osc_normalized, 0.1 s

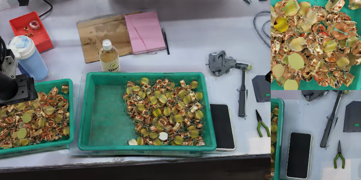R 274 -345 311, 46 2 -89, 0 -100 -2, 93. L 313 341 194, 20 4 -98, 18 -98 0, 69. Camera 24 35 753, 47 -3 -88, -6 -100 0

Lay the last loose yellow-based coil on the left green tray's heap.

[0.000, 0.000, 0.000, 0.000, 0.000, 0.000, -1.00, 0.003, -0.001, -0.002, 0.000, 0.000, 0.000, -0.50]
